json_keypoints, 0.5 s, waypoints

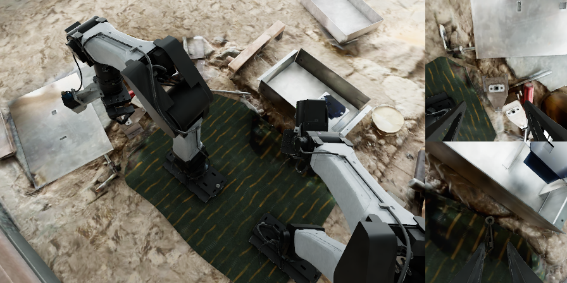R 251 -24 46, 46 7 -89, 44 -89 15, 37. L -35 440 110, -24 8 -97, 35 94 -1, 95. Camera -118 0 688, 29 25 -92, 65 -76 0
{"right": {"points": [196.4, -32.6, 152.8, 238.7, 1.7, 42.1, 263.6, -48.9, 50.7]}, "left": {"points": [-5.9, 430.0, 225.6, -15.1, 493.5, 109.2, -54.9, 386.1, 110.1]}}

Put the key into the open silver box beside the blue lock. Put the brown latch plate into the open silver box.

{"right": {"points": [200.0, -27.0, 98.2, 241.5, 7.9, -12.5, 266.0, -41.9, -4.9]}, "left": {"points": [-4.5, 433.4, 140.2, -20.2, 492.8, 24.2, -49.2, 390.3, 24.5]}}
